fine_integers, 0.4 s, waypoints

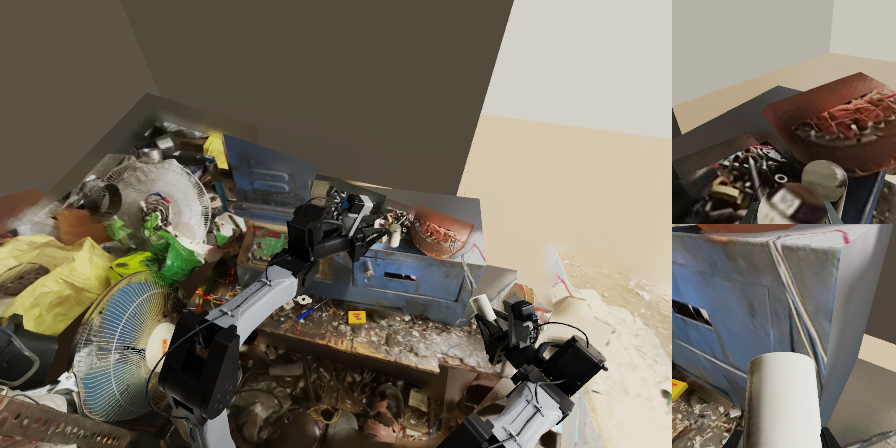R 262 -336 202, 92 32 -20, 33 -95 -2, 36. L 427 -115 321, 37 -93 -7, -93 -37 -1, 29. Camera -102 -25 902, 68 1 -73, -2 -100 -3
26238,-33637,20181,-22446,-3533,-18245,3569,42693,-11505,32090,15429,-10560,14506,2902

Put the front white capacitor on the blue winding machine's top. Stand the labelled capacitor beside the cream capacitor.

26235,-33625,20183,-22438,-3535,-18244,0,42721,-11527,31238,15604,-10515,14306,0
